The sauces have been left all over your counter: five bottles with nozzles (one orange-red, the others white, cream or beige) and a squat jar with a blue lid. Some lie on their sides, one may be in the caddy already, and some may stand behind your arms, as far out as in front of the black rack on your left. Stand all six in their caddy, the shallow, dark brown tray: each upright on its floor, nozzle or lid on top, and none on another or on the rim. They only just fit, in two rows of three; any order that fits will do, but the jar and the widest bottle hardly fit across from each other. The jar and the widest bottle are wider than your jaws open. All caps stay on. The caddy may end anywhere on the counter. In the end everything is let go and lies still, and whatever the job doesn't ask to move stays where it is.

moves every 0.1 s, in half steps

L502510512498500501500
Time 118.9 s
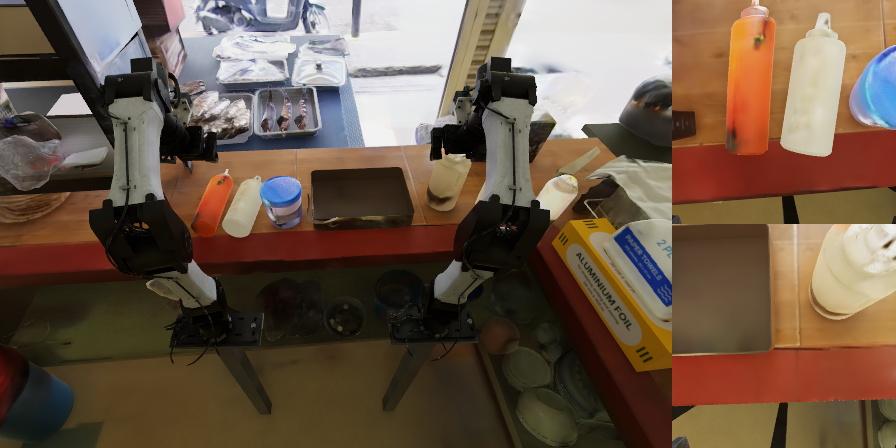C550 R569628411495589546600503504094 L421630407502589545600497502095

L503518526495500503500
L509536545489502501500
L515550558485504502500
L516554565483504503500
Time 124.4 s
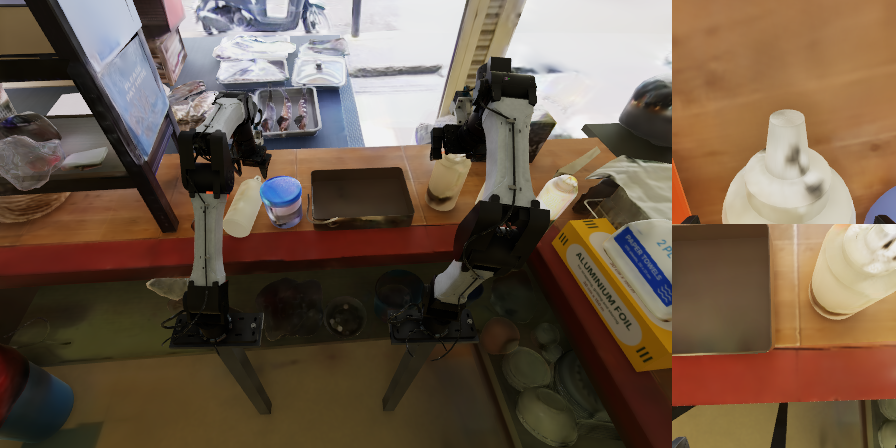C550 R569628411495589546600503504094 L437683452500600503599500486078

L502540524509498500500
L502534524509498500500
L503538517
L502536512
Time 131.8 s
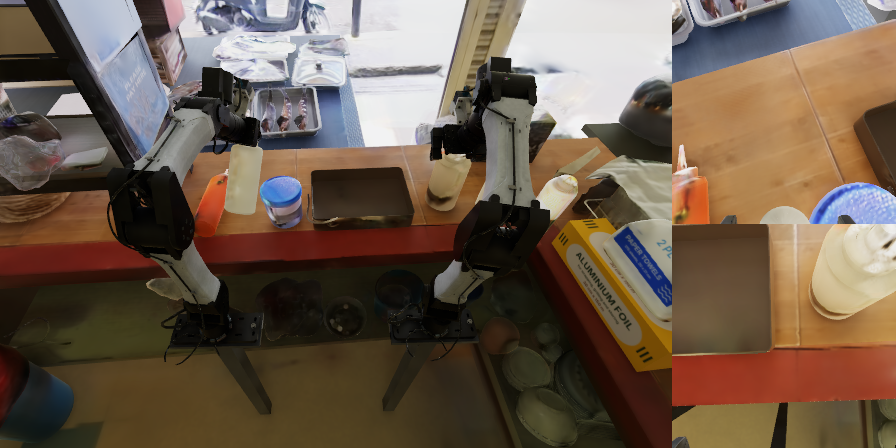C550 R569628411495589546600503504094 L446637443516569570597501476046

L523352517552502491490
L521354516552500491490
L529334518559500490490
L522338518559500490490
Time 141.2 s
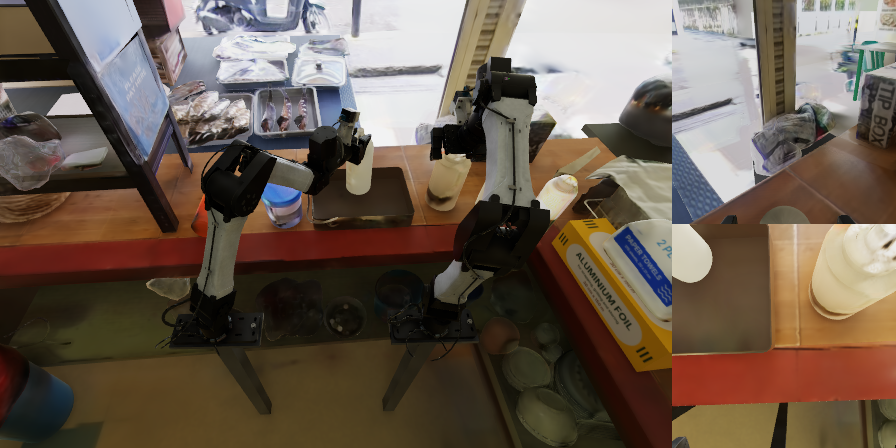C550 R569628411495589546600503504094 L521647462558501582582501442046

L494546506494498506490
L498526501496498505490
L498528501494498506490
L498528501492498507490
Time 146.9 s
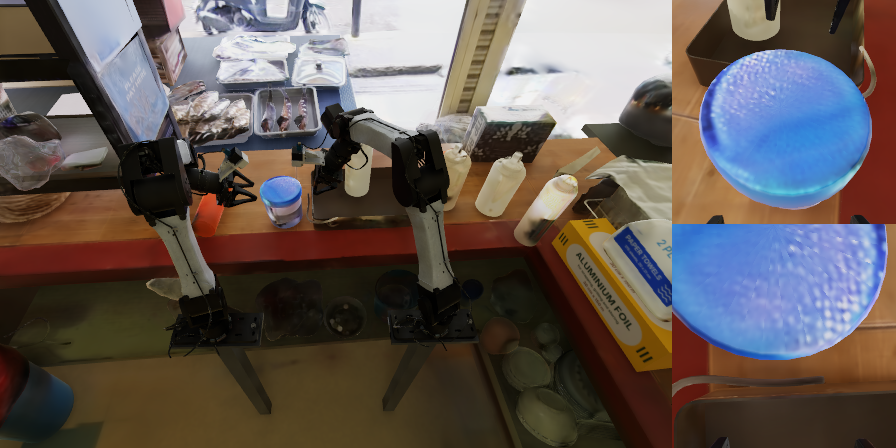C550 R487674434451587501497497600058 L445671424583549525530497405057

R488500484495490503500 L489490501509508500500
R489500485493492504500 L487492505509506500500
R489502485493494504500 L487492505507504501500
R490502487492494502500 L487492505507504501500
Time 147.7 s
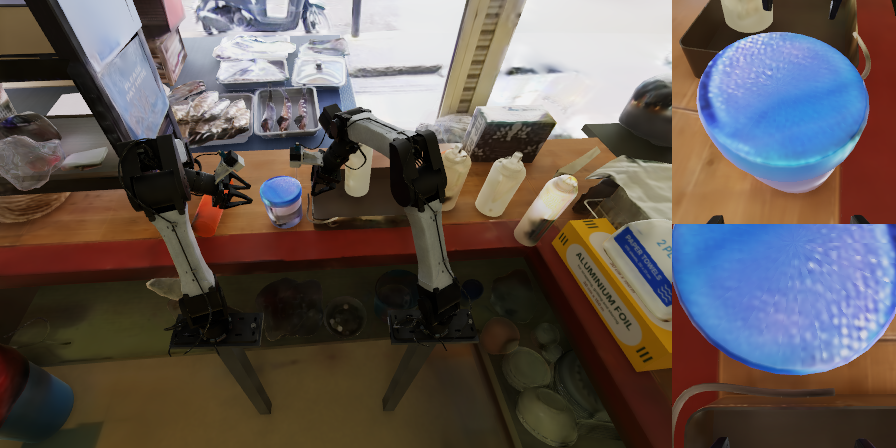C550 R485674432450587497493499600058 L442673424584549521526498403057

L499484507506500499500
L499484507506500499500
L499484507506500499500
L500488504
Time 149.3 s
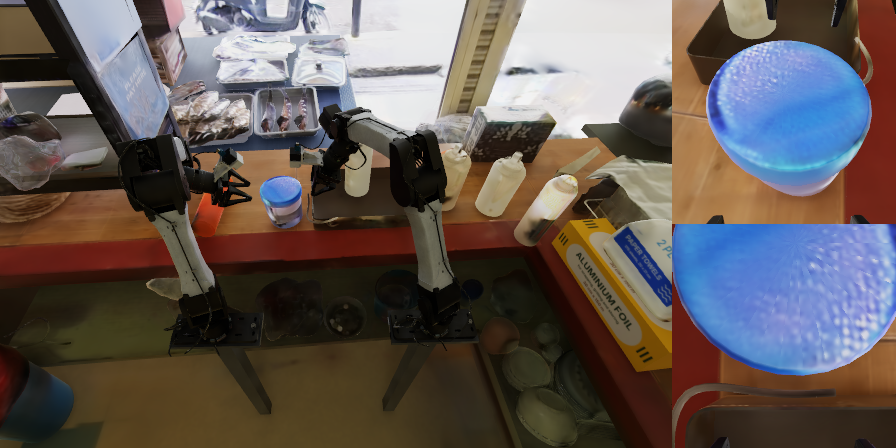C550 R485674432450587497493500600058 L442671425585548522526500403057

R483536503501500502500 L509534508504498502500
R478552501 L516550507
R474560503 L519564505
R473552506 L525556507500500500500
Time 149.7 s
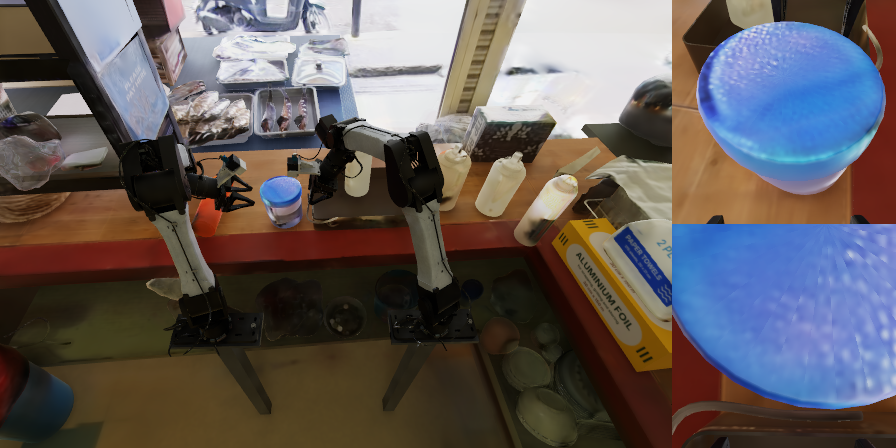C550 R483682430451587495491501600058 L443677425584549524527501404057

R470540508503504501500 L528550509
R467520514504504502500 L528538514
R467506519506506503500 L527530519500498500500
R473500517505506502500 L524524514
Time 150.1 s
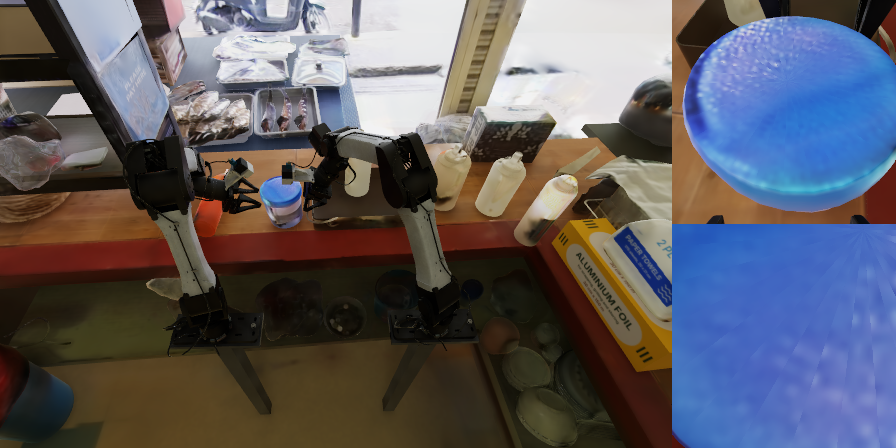C550 R479687428451587493491502600058 L447680427584549524526503404057

R479492516505506502500 L523522503495500498500
R471484514506502506500 L524516493494502497500
R466480510506498510500 L524508493494502494500
R458478508505496513500 L524506493496502493500
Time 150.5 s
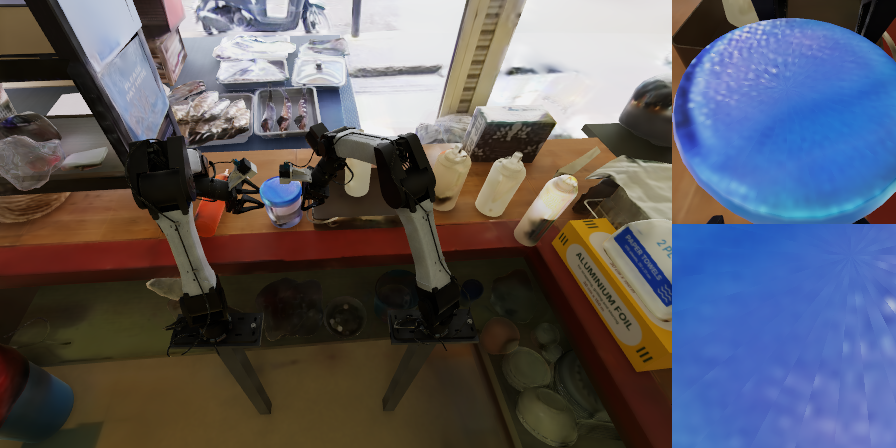C550 R477686429451587495492502600058 L449681427584549524527501404057

R455474502506494515500 L524506493498504492500
R450472501505492518500 L525502495500504491500
R447470496505490520500 L526500497500504491500
R443468493506490522500 L528500496500506491500
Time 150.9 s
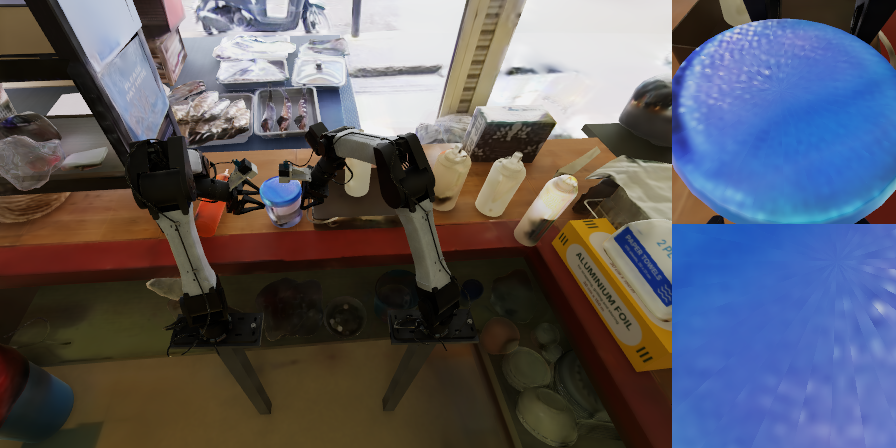C550 R477686430451587496493501600058 L449681426584548523526500404057

R440466491504488523500 L529498495501506490500
R436464488505486525500 L530496497500506488500
R436464484502486524500 L529496498501506490500
R437464483502486524500 L529496498503506489500
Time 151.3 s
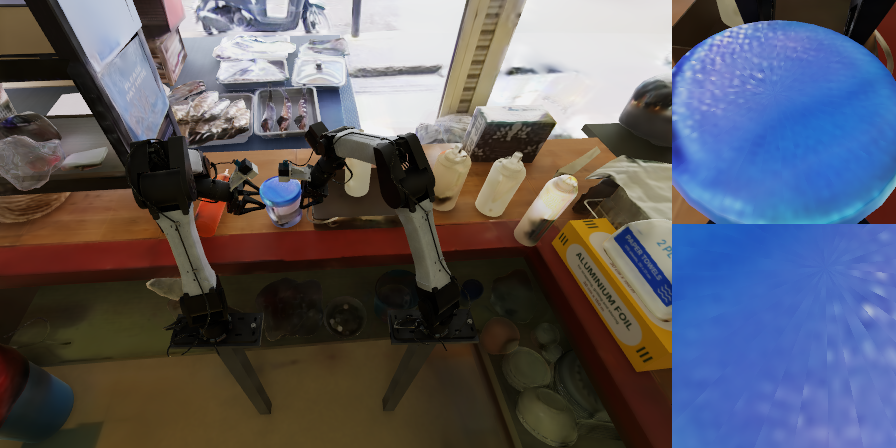C550 R476686431450587497494500600058 L450681426585548523526499403057

R438464484502486524500 L529496498501506490500
R437464483502486524500 L529496498503506489500
R438464484504486523500 L529496498501506490500
R438464484502486524500 L529496498501506490500
R438464484504484523500 L529496498503506489500
R437464483504484523500 L527496499501506490500
R437464483504484523500 L527496499501506490500
R436456484503484526500 L530484499506506485500
R433448483504484528500 L533472502507506480500
R435434479501486527500 L536456495503508480500
R439420477501488527500 L538442490498508480500
R443394477501490527500 L539416492499512482500
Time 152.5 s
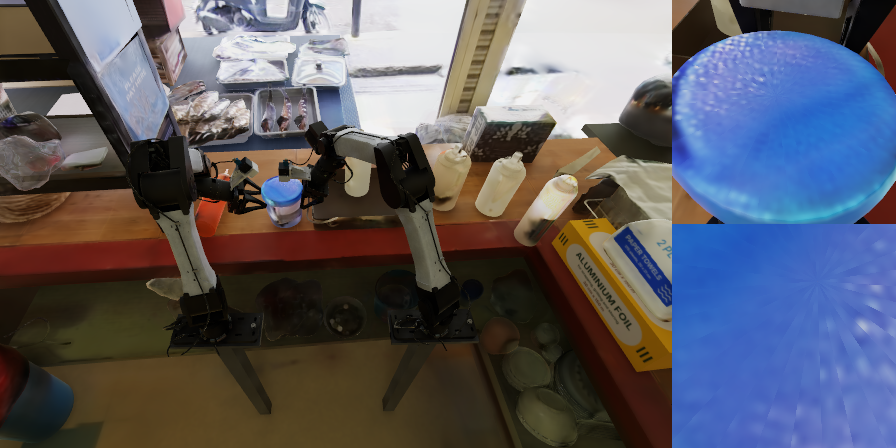C550 R477686430451587496495502600058 L451679425586546521525497403057

R446370482504492528500 L539394496500512484500
R452350488509496532500 L544386505504516486500
R463346487511498531500 L554382506506518485500
R479354484511498531500 L571392504507520487500
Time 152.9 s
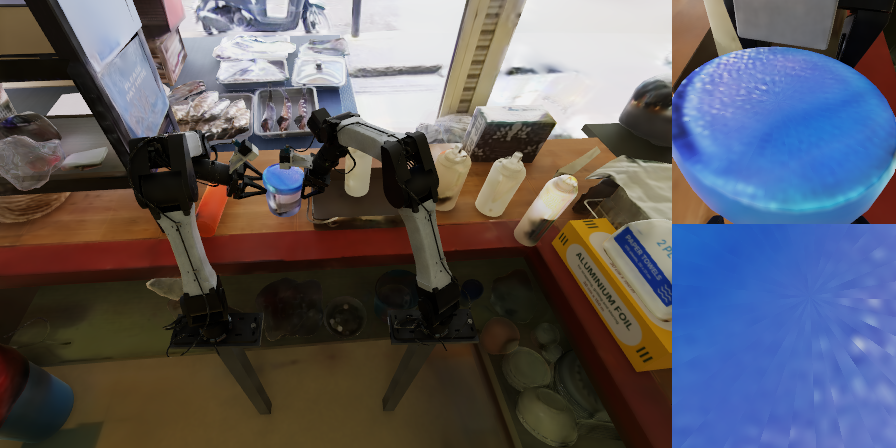C550 R479675432450587498501503600058 L453666428587546517520497402057

R488360484512498530500 L581406505506520485500
R502378483514498529500 L593424505506522485500
R509390488517496530500 L602434506506522485500
R519408489517496530500 L611450506506522485500
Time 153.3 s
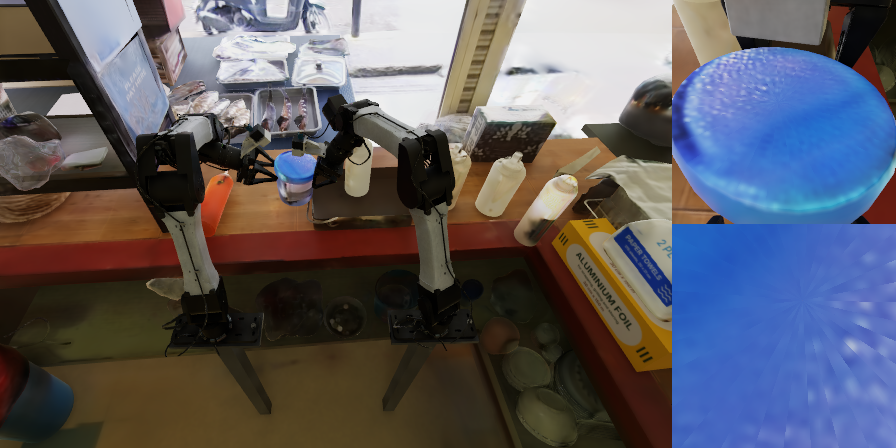C550 R489666432450586503510502599058 L463657430588546511512500401057

R523424492517496527500 L617462507503522485500
R526434497517494527500 L619472511504522486500
R525440504518494529500 L619476511506522485500
R498440505520490528500 L593482510506518485500
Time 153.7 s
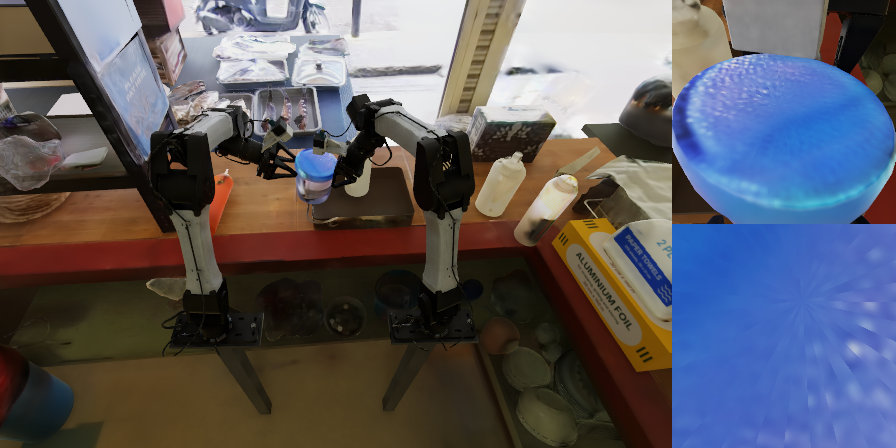C550 R501665431451587506517503599058 L475655432589546504505500400057

R490442506520488528500 L585486505504516486500
R483440507521486529500 L579486506504516486500
R487440510521486529500 L583488504507516487500
R484438509522486531500 L579488501507516487500
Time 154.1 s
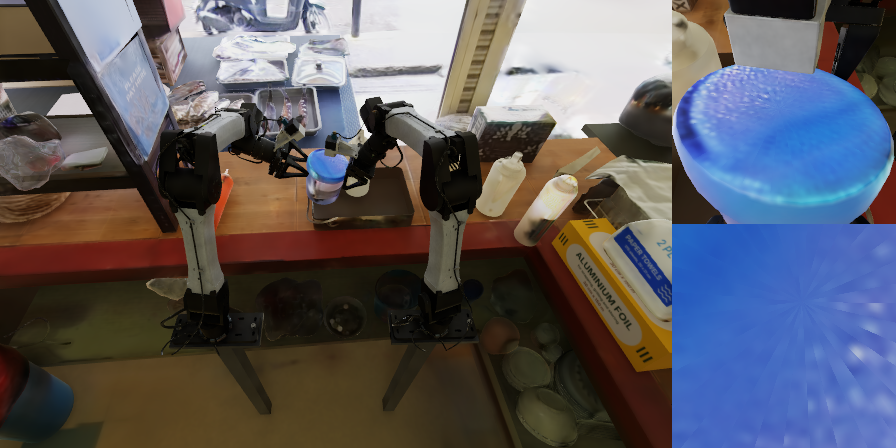C550 R510666431453588506520504598058 L484655433589545501501500400057

R474436508522486531500 L571488499507514487500
R467436507522486531500 L563490497505514488500
R464434509522486531500 L558492497506514490500
R462434510522486531500 L555494496506514490500
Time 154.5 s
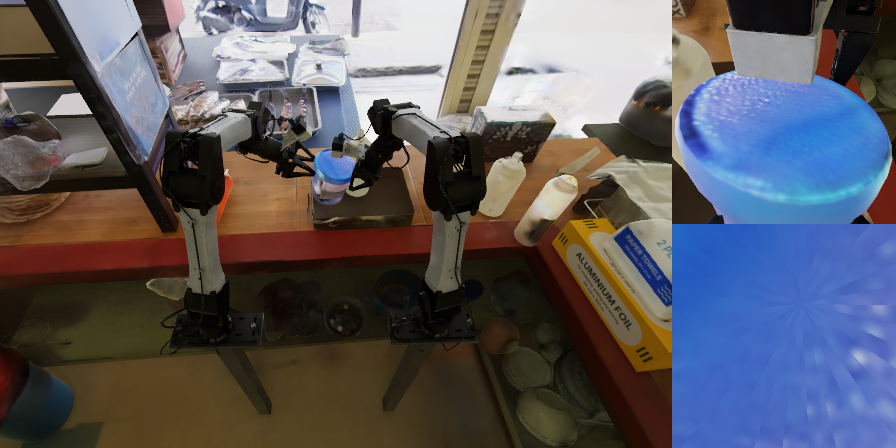C550 R514667431453588506521504598058 L488655433590544500500500400057

R462432510522486531500 L555492496506514490500
R462432510522486531500 L557492495506514490500
R461432508523486533500 L556492494506514490500
R457432508520486532500 L549494493506514490500
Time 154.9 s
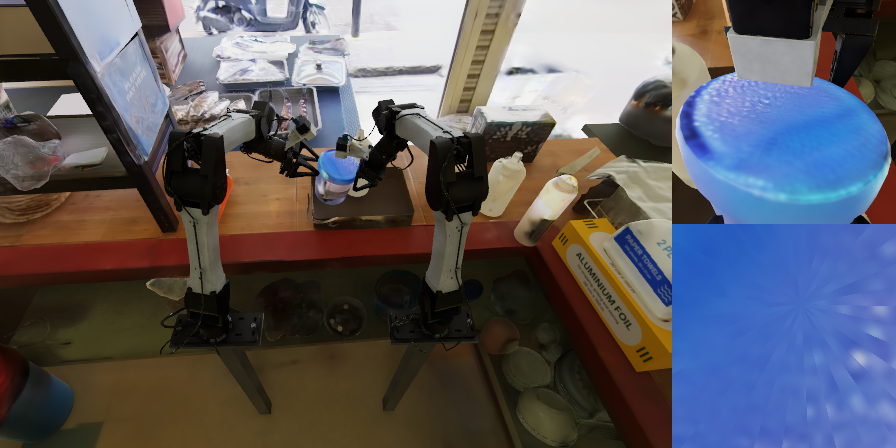C550 R517668431453588506521504598058 L491655433590544498498500400057

R450432510522486531500 L544494493507512492500
R445430513523486533500 L539494496507512492500
R444430511523486533500 L538494494507512492500
R444430511523486533500 L538494494507512492500
R444430511523486533500 L538494494507512492500
R444430511523486533500 L538494494507512492500
R444430511523486533500 L538494494507512492500
R443430516525484532500 L538510502509512492500
R443430521526484534500 L539526508512510493500
R441446526528484533500 L540540510511512491500
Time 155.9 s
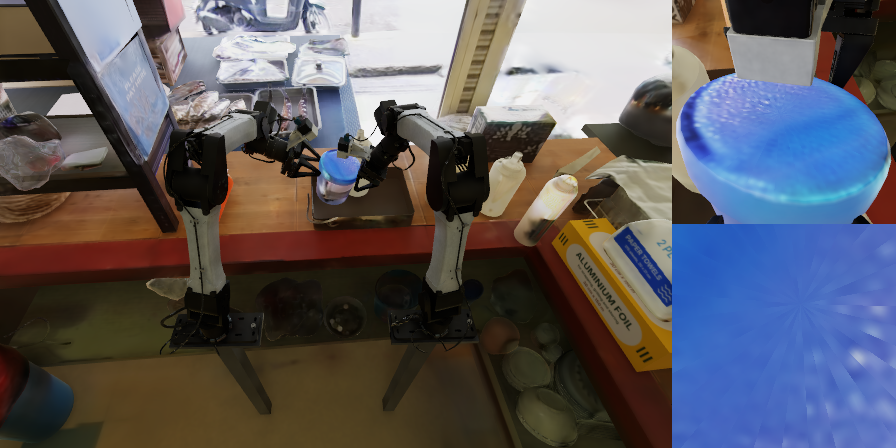C550 R518668431453588507522503598058 L492656434590543499498501400057

R440462527526484534500 L539552508508512491500
R438478521523486533500 L538562502504512491500
R436486518522486531500 L536562498505512493500
R431486512520486532500 L529554490507510492500
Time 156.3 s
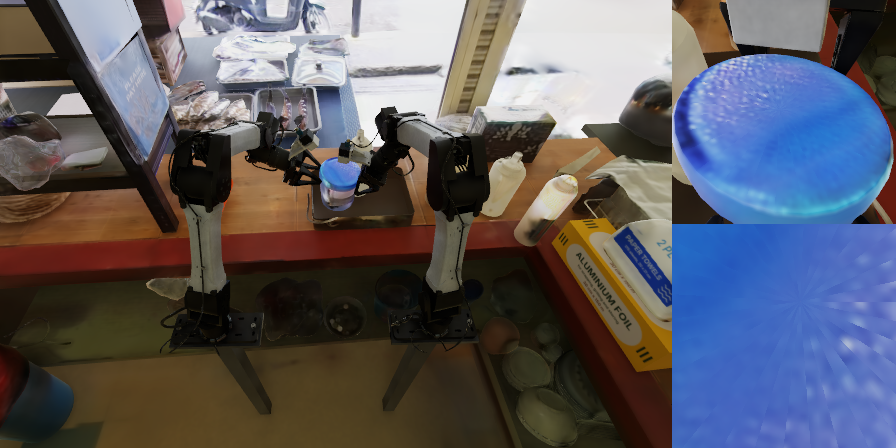C550 R518674432453588509522502598058 L492665434590544497497500400058

R423480507520486532500 L522546485508510491500
R415474500520486532500 L511542480508510491500
R407466498522486531500 L501534477508510491500
R401460499525486532500 L496528477510508490500
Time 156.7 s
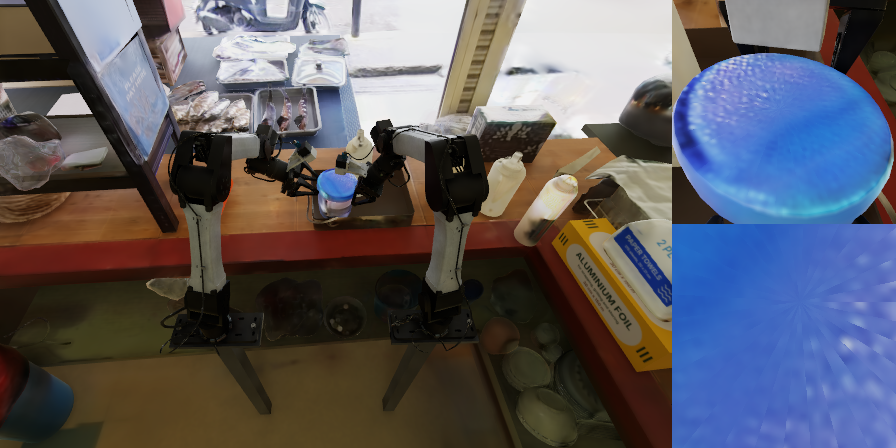C550 R516681429453588507522504598058 L490672432590544497497498400058

R403454500525486532500 L499524478510508490500
R411440505528486533500 L506512483510508490500
R419440507525486532500 L514508488511508491500
R421448506523484533500 L516512488509510492500
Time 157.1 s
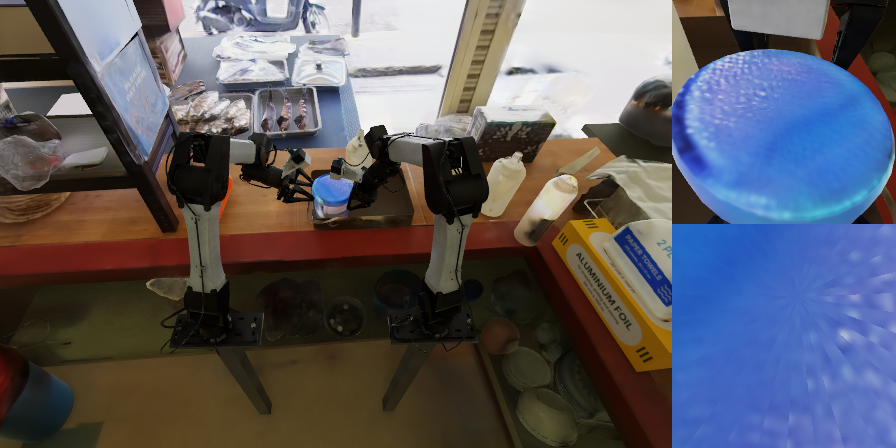C550 R513683428453588509522502597058 L487676430591542497498498400058

R422452505520484532500 L518514487508508493500
R424456504519482530500 L518514487507508496500
R428462502516482528500 L517516486503508498500
R431466500513484527500 L519518485503508501500
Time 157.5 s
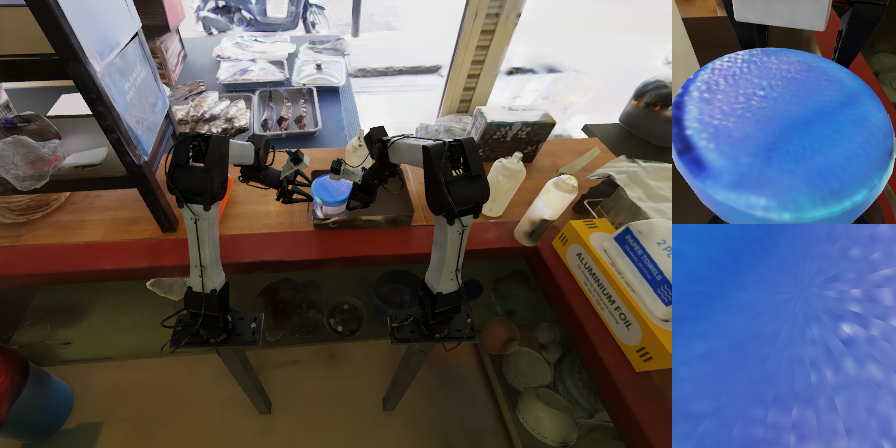C550 R512683428452587511522500597058 L486676430591541498498499400058

R433472499512484525500 L519520485502508503500
R435478498512484525500 L516522484500506504500
R435478498509484525500 L516522484500506504500
R434476496509484525500 L518522483500506504500
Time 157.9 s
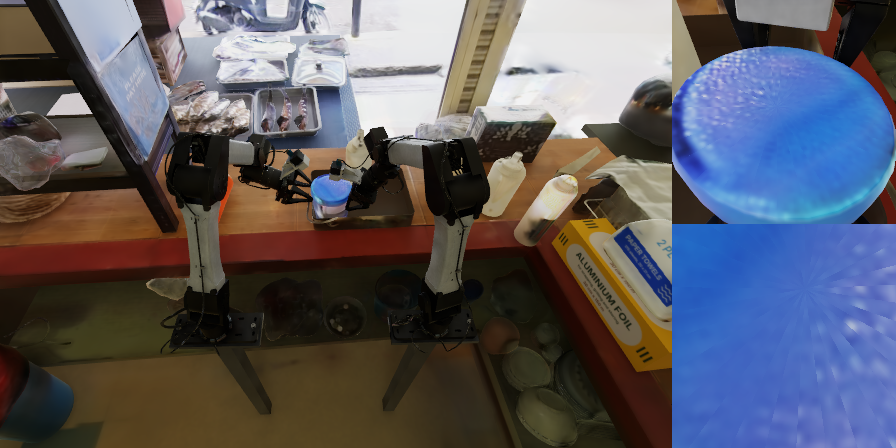C550 R512684428451587512522499597058 L486677430591542498498500400058

R435474495509484525500 L518520483500508504500
R436474497509484525500 L518520483500508504500
R436474497509484525500 L518520483500508504500
R435474495508484523500 L519518485500508504500
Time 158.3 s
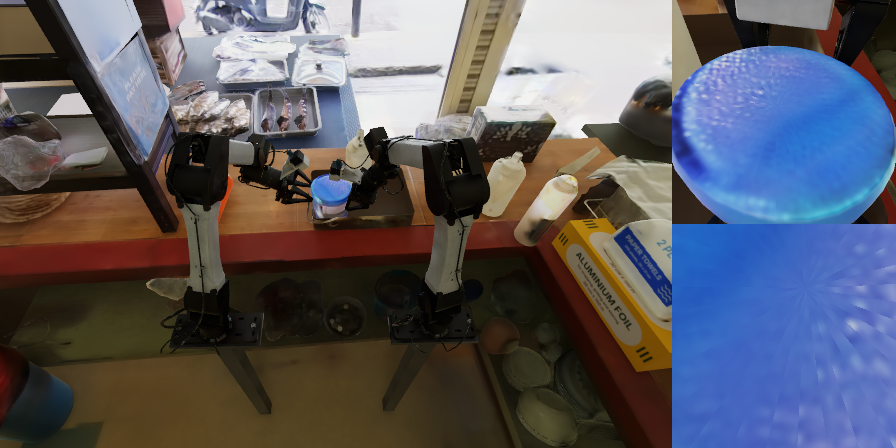C550 R512684428451587512522499597058 L486677430591542498498500400058

R436474497508484523500 L519518485499508503500
R436474497508484523500 L519518485499508503500
R436474497508484523500 L519518485499508503500
R459484496504488516500 L514524492499504507500
R481494495502492508500 L507530501501500513500
R492502493500494504500 L502534503501498513500
R504508491497498499500 L494536506500496516500
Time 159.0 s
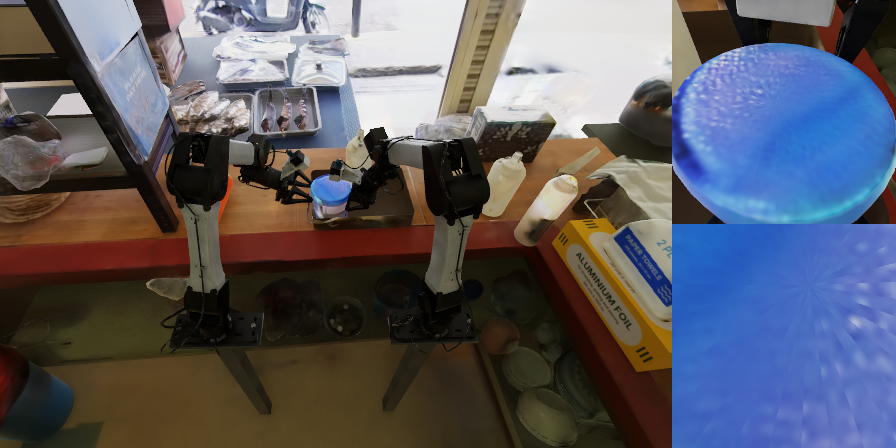C550 R512684428451587512522499598058 L486677430590543498498500400058

R510506490 L488534502499498514500
R516504488 L480532502501498513500
R520502491 L474530503500498512500
R522496494 L469528506501498511500
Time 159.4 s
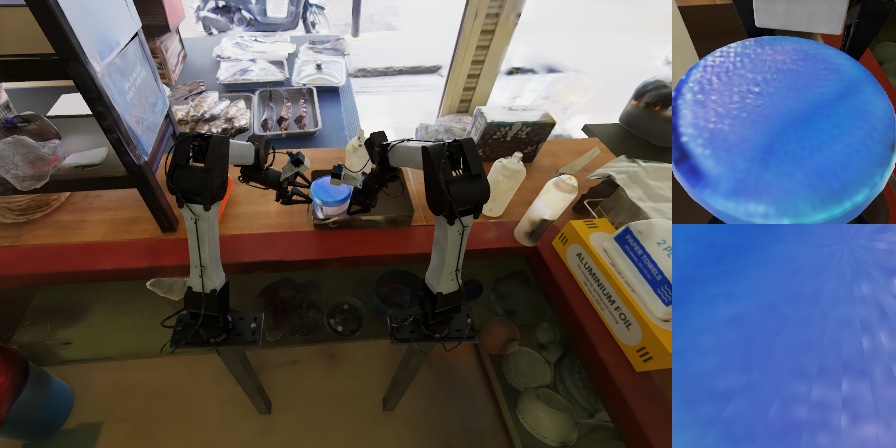C550 R513687425452588509521502598058 L485678429589545498497501400057

R526478492499498503500 L469514497496498509500
R526462485498498501500 L466498492492498509500
R530436488499502503500 L461472492492498509500
R535414492500506504500 L459450496493498508500
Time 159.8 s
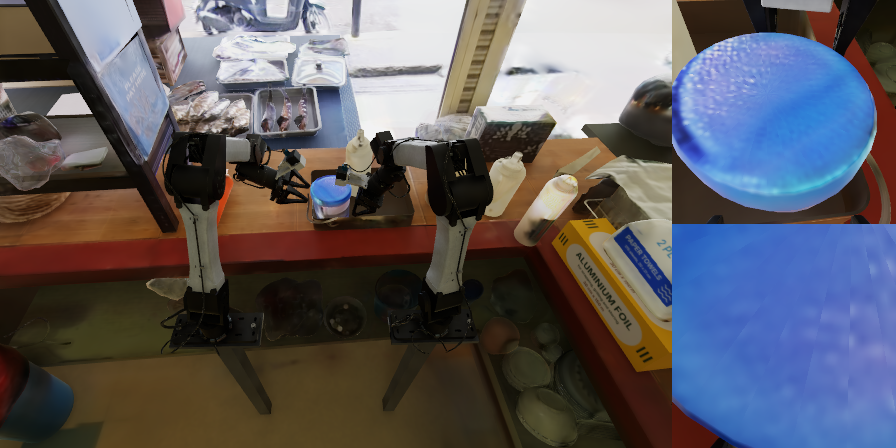C550 R517686424453588506521504598058 L482677429589546497497498400057

R541404507508518509500 L456434500496494509500
R548404519511526512500 L453424499498490508500
R555416520512536514500 L452422497498488505500
R558426522511544515500 L452424500497486506500
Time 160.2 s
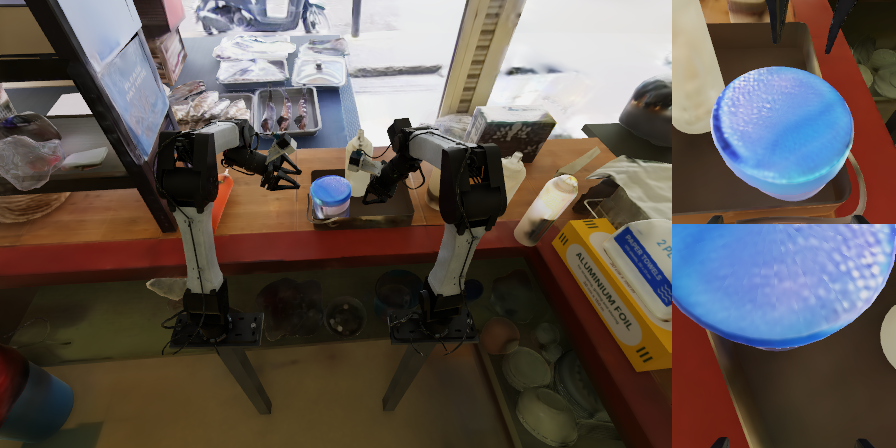C550 R524675425452586514531502595058 L477664430589546500501498400057

R562436520512550516500 L453428502497486506500
R564444519510552517500 L454428501497486506500
R563448522512552516500 L454428501498486505500
R562446525513552515500 L453426502498484505500
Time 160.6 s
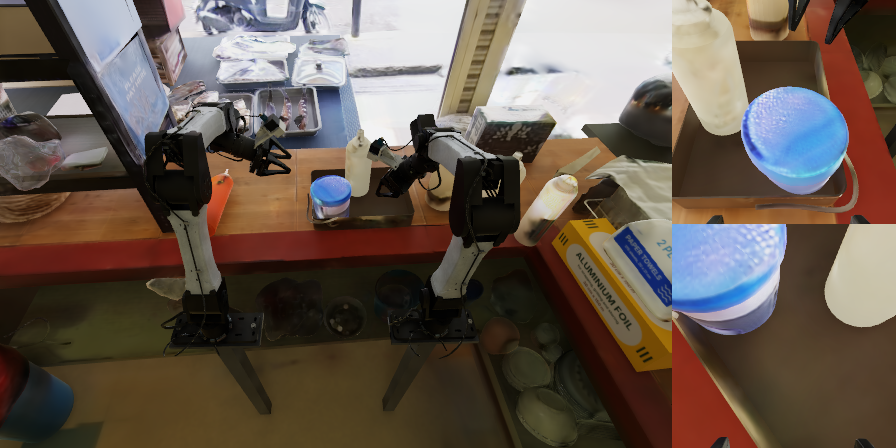C550 R536668427453583530556502583058 L470650431589546507508500400057

R560446526515552514500 L453426502498484504500
R562446525517552513500 L454426501498484504500
R566446527520554511500 L459432500498484504500
R570448527519556510500 L462440501498486504500
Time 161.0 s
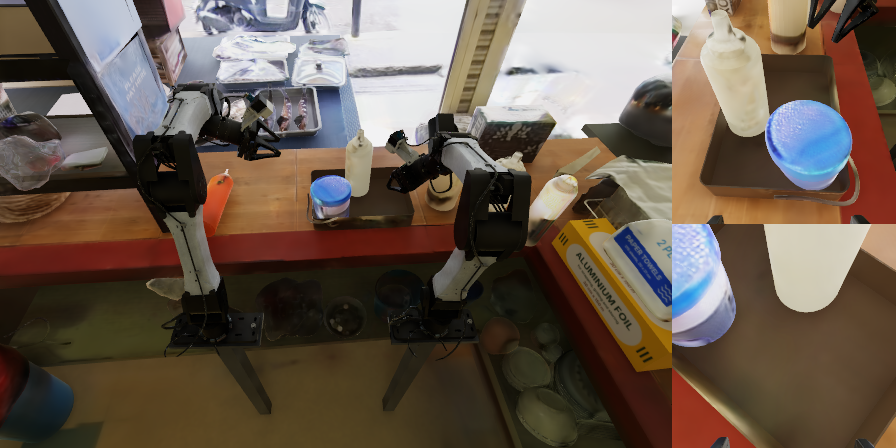C550 R544663428457579544574504567058 L465637433588545514515502401057

R573448528520556507500 L471464498496490505500
R576448528522558506500 L480484497495492503500
R578448527523558503526 L488504495493494504500
R579446526523558503526 L490508499493496504500
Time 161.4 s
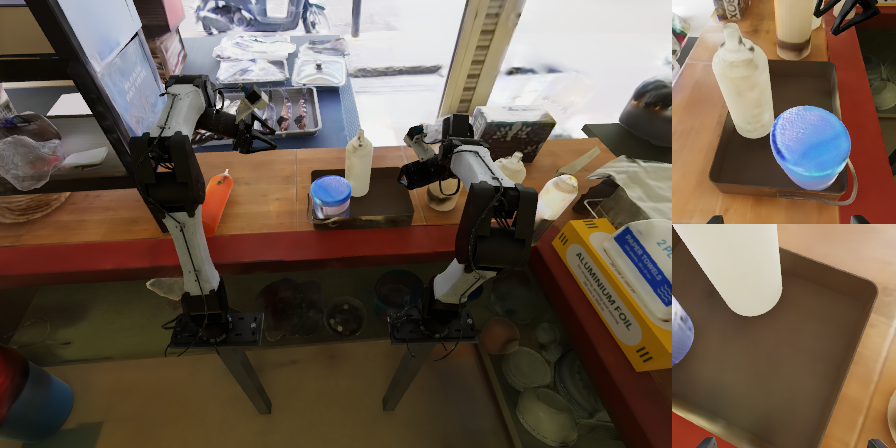C550 R552660430465575556587504549069 L463633433588545516517502401057

R580444528524558502515 L488508500496496505500
R582444527523558501500 L488506500496496505500
R583444524525556500500 L489506501
R584442523525556500500 L492506502
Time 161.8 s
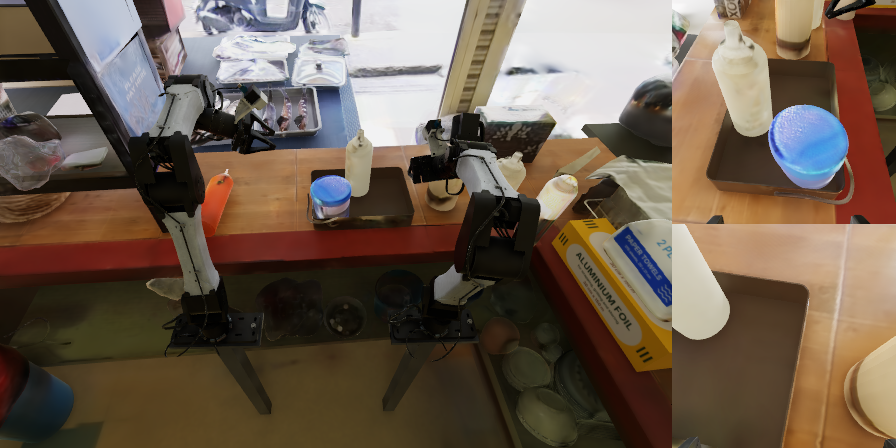C550 R563655432482571568597503524084 L462633433588545516518500402057

R588442521527556499500 L494506501
R585440521526556497500 L496506500
R567448517523542496500 L497504502
R563450517522538494500 L498502501
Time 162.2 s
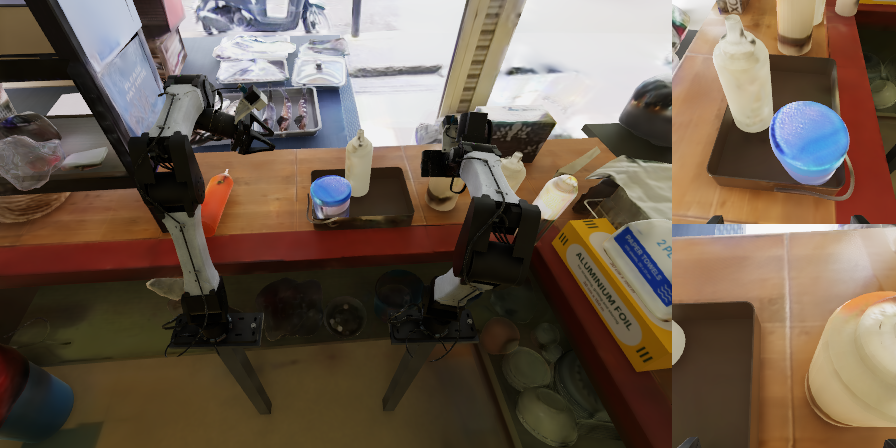C550 R571652434496568573600502504084 L462634433587547516518500402057

R562450516522536494500
R560448517522536494500
R557448516522532494500
R547450515522526494500
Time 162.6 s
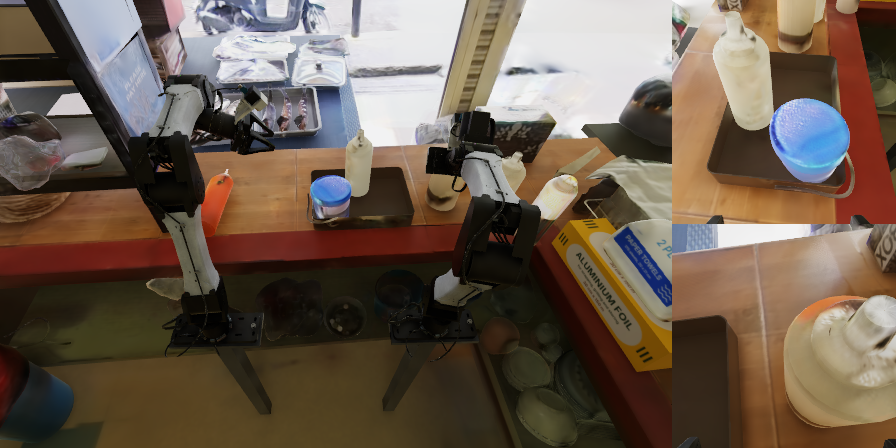C550 R576651435505566575600501492084 L462634433586548516519500402057

R545450514522524494500
R542452513520522495500
R542452513519522494500
R544454512519522494500
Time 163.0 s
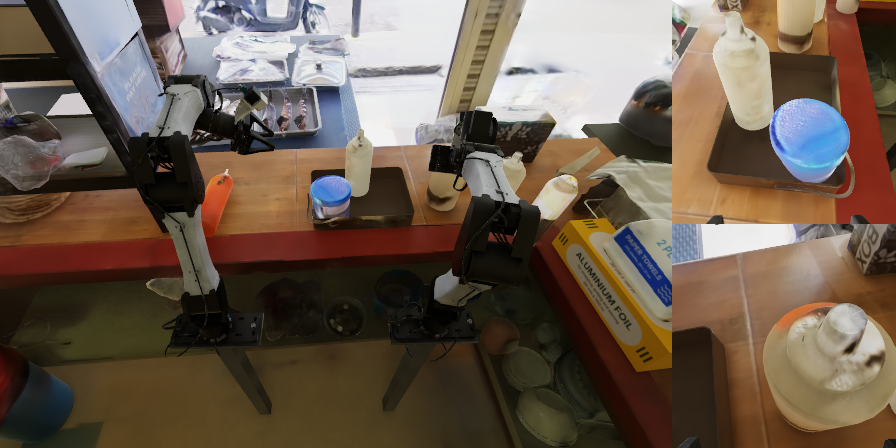C550 R579650435510565576599501486084 L462634433586548516519500402057

R543452515519522494500
R537454513519518494500
R533456514518516495500
R527456512518512495500
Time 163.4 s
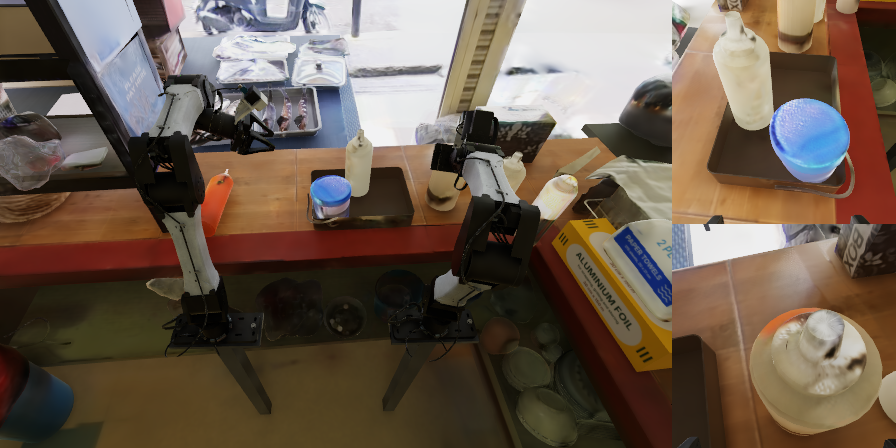C550 R581649435513564576598501482084 L462634433586548516519500402057

R527458512516512496500
R526458513516512496500
R525458511516510496500
R520460511515508494500
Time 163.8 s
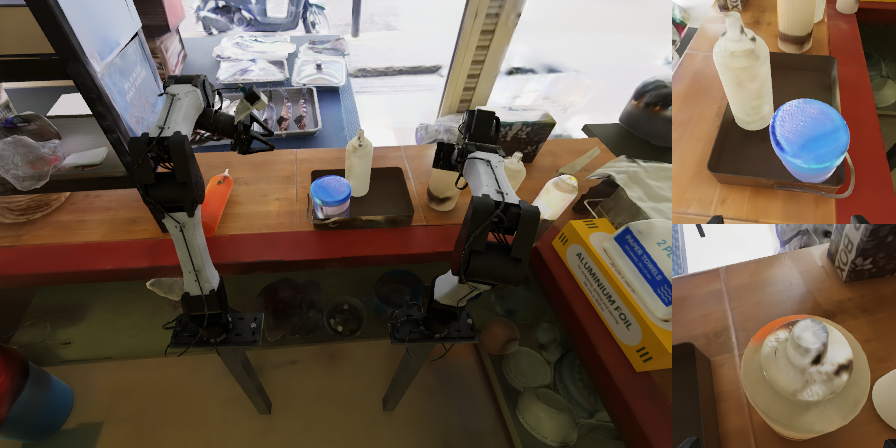C550 R583648436516562577598501479084 L462634433586548516519500402057

R514466508511506496500
R507474505510504497500
R503484501
R499492498
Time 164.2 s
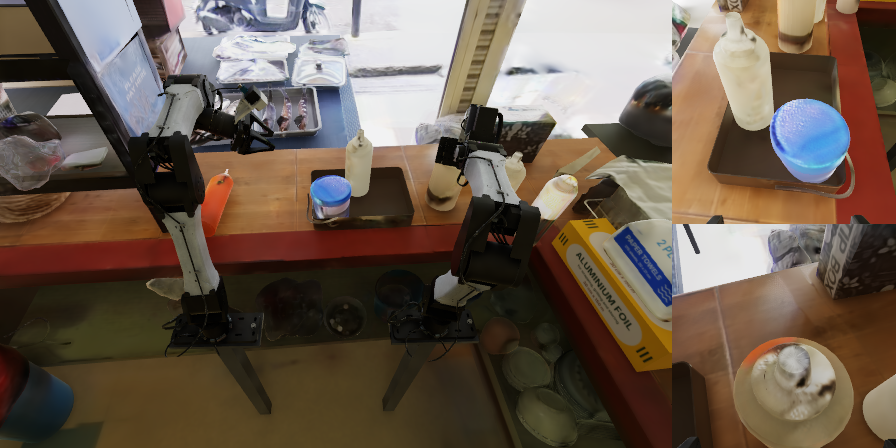C550 R584644437519558579597500477084 L462634433586548516519500402057

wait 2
R497504499
R497504499
R499504498
R499504498
R499504498
R497504499
R499504498
R499504498
R499504498
R497504499
R499504498
R499504498
R499504498
R503508514
R509512532502500499500
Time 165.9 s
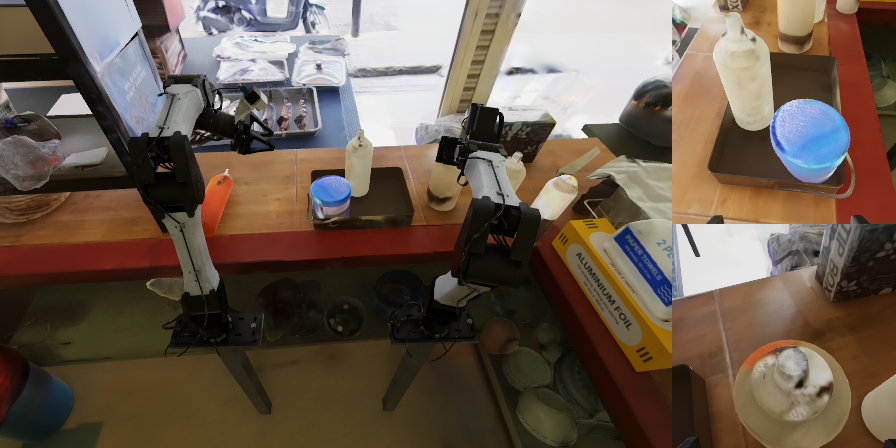C550 R585643437519557580597500477084 L462634433586548516519500402057

R516528553
R522540571
R522550571
R521548566
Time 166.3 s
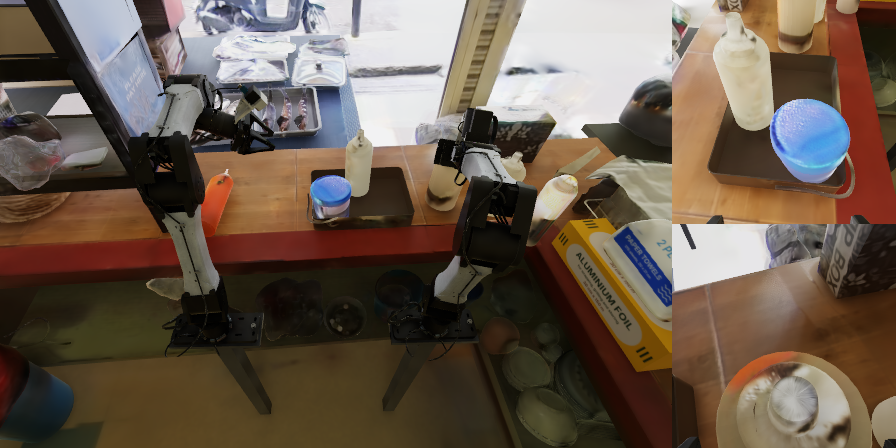C550 R586651444519559578597500477084 L462634433586548516519500402057

R516546548506500499500
R511556531
R506546515
R506528510
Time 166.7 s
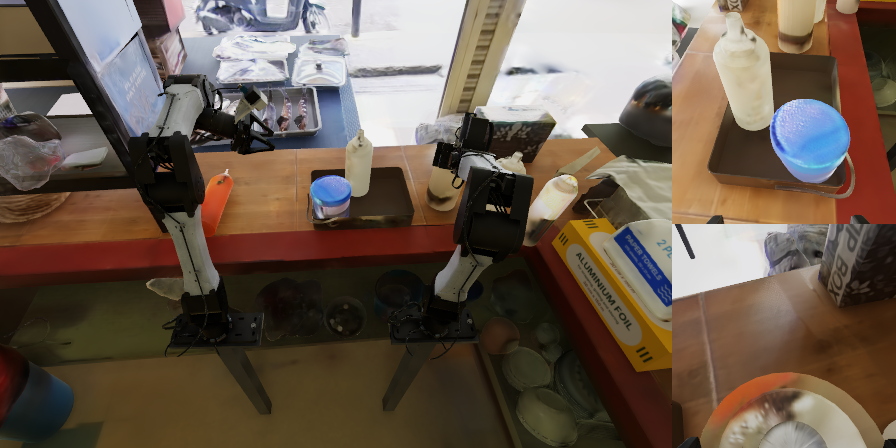C550 R588656449520556581597500476084 L462634433586548516519500402057

R504528507
R503528505494500501500
R502528503494500501460
R503528501492500502460
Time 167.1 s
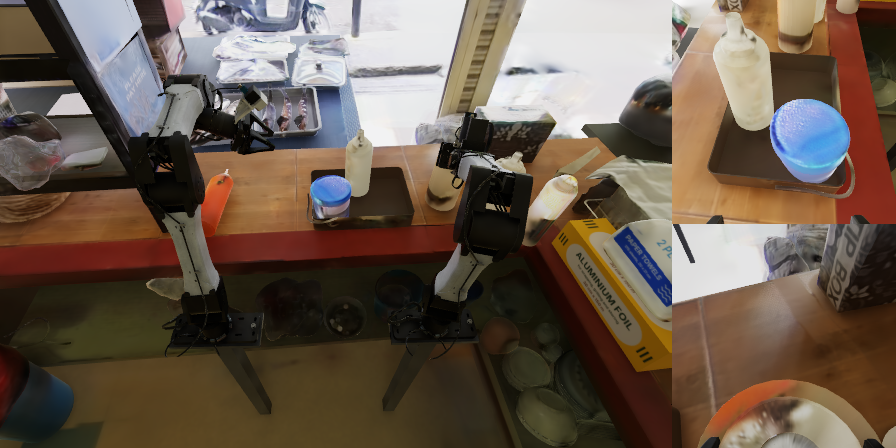C550 R588656450520554581597500476062 L462634433586548516519500402057

R502528499492498502460
R501526497491500500460
R502526496491500500460
R502526496491500500460
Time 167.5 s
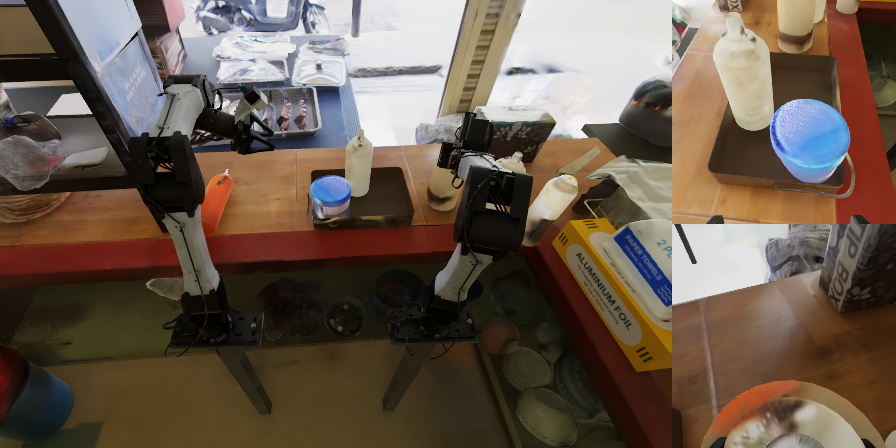C550 R588656451520554582597500477059 L462634433586548516519500402057

R503488501496500500490
R503448505502500499490
R506416510510500497490
R507386517522500494490
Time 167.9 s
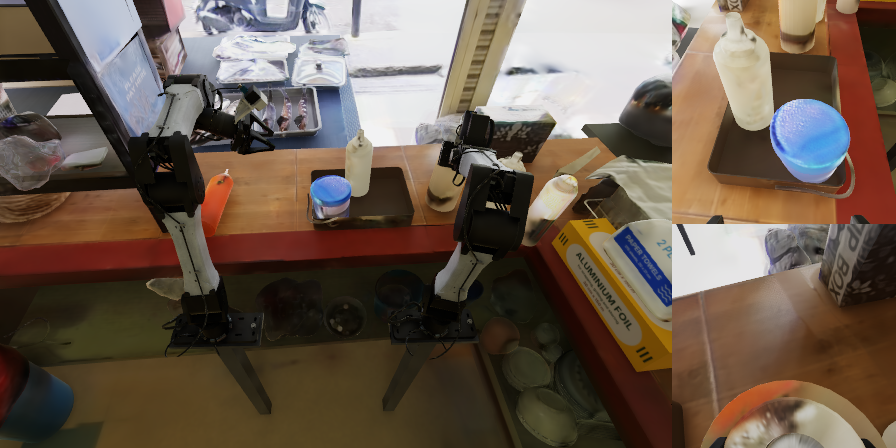C550 R588656450519558579597500476059 L462634433586548516519500402057

R505384520526500492490
R502380524530500492490
R497376527532498491490
R492374527535496492490
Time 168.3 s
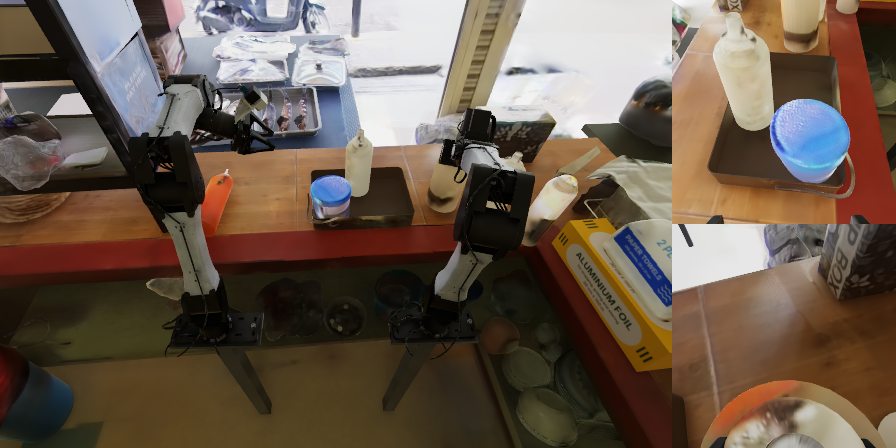C550 R588655449519561577597500476059 L462634433586548516519500402057

R484368528533492493490
R473364529532486491490
R456350532535480492490
R462358531535482492490
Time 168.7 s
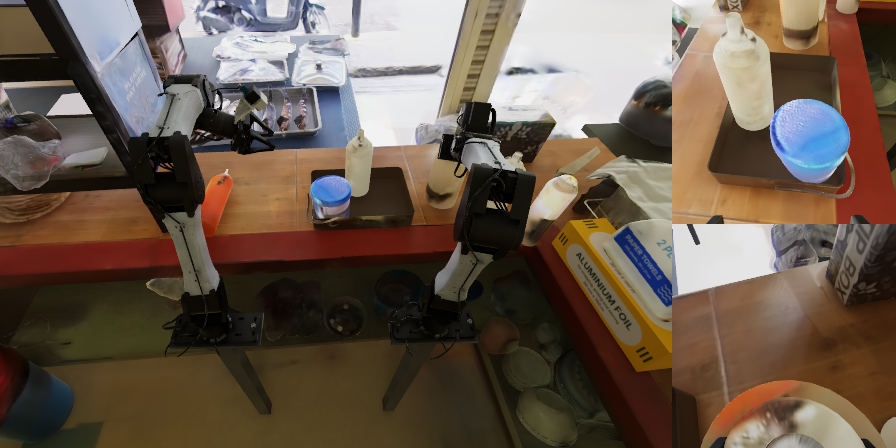C550 R586650450516561578598500480058 L462634433586547516519500402057

R455356530535478492490
R447350528533476493490
R456358525532480491490
R446350526535476492490
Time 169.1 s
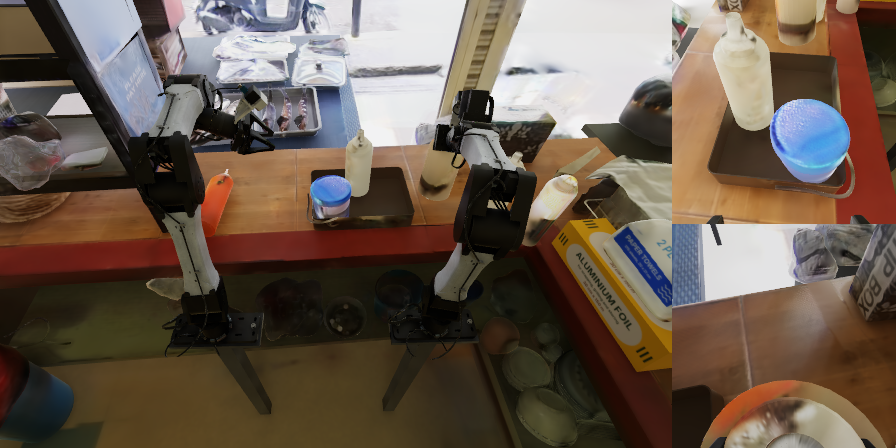C550 R580643452509560579599501488058 L462634433586547516519500402057

R438354524536478494490
R427350521534478495490
R443362521534484495490
R439374518532486496490
